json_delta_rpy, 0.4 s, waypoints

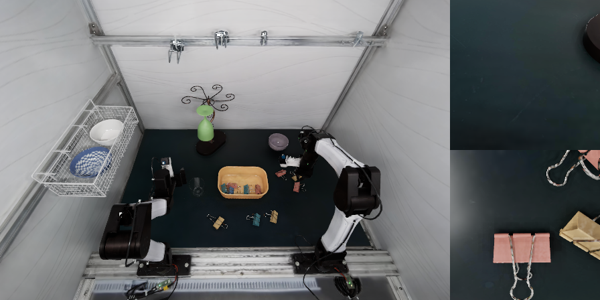R 351 -293 109, 0 -2 -100, 92 -39 0, 33. L 382 319 102, 91 5 -42, 8 -99 7, 88. Camera -133 78 880, 64 -1 -77, -1 -100 1

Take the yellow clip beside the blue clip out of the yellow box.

{"right": {"position": {"x": -9.9, "y": 176.5, "z": -1.2}, "rotation": {"roll": 20.4, "pitch": 11.2, "yaw": 3.8}, "grip": 0.29}, "left": {"position": {"x": 0.1, "y": 0.0, "z": 0.2}}}
